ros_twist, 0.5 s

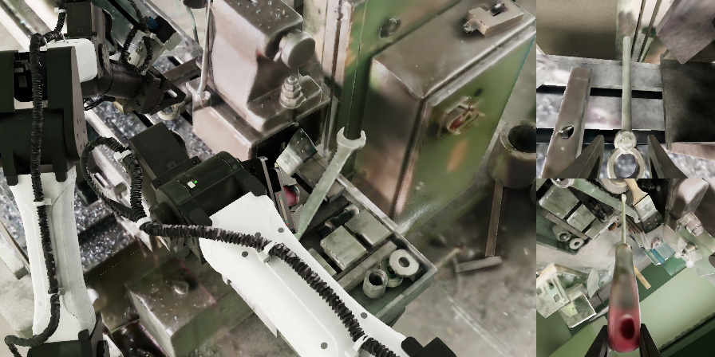R 274 98 252, 79 -14 -60, 54 62 57, 26. L 483 442 52, 68 -35 -65, -34 -93 14, 40. Camera -111 -102 891, 50 30 -81, 51 -86 0

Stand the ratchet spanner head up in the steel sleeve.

right_twist: {linear: {x: -0.001, y: 0.000, z: 0.000}, angular: {x: 0.00, y: 0.01, z: 0.00}}
right_gripper: {position: 0.000}
left_twist: {linear: {x: 0.000, y: 0.001, z: 0.001}, angular: {x: 0.00, y: 0.00, z: 0.00}}
left_gripper: {position: 0.039}
